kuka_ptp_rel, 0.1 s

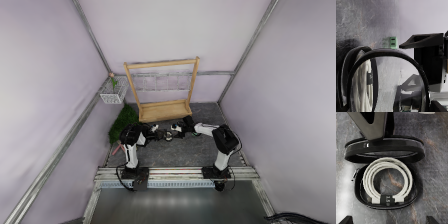R joints 30 108 61 -13 -41 -47, 307 -5 69, 3 76 -66, 100 -5 -1, 70. L joints -10 117 28 64 66 -60, 298 95 57, 21 -96 -17, -5 -19 98, 71. Camera -103 50 884, 63 1 -78, -1 -100 -1

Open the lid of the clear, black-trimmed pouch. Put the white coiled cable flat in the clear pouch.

R: PTP_REL {A1 1.68, A2 1.74, A3 1.10, A4 1.71, A5 0.87, A6 1.76}
R: GRIP(69.4)
L: GRIP(63.9)
